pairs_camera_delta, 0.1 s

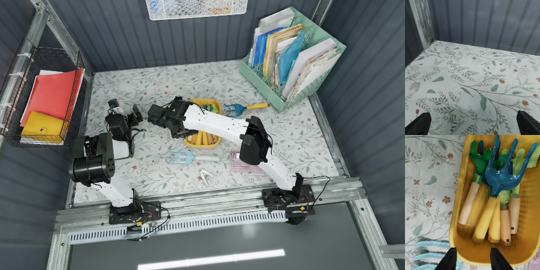R -59 -23 904, 13 6 99, 97 -21 -11, 34. L -346 -112 992, -23 -71 67, 96 -29 2, 90. Camera 922, -2 -46 -89

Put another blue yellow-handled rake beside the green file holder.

R: position x=+23 y=-8 z=+32 rotation rx=+0.6 ry=+10.3 rz=+17.3 grip=+1 | L: position x=+0 y=+0 z=+0
